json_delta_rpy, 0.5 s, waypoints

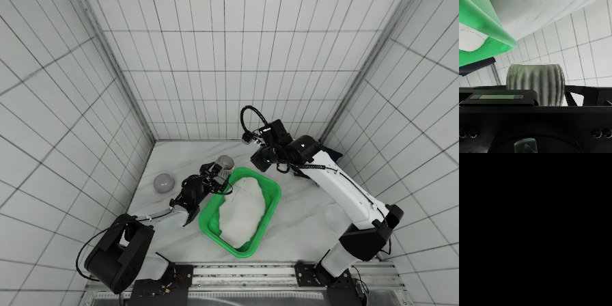R 361 -48 288, 53 31 -79, -71 67 -21, 34. L 375 97 183, 83 -53 -14, 55 79 27, 92. Camera -52 58 800, 65 0 -76, 0 -100 0

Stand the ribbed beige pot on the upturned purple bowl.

{"right": {"position": {"x": -1.9, "y": -39.2, "z": -7.1}, "rotation": {"roll": -3.9, "pitch": -1.3, "yaw": -2.5}, "grip": 0.37}, "left": {"position": {"x": -4.7, "y": 66.5, "z": 10.1}, "rotation": {"roll": -5.8, "pitch": -0.2, "yaw": 4.3}, "grip": 0.56}}
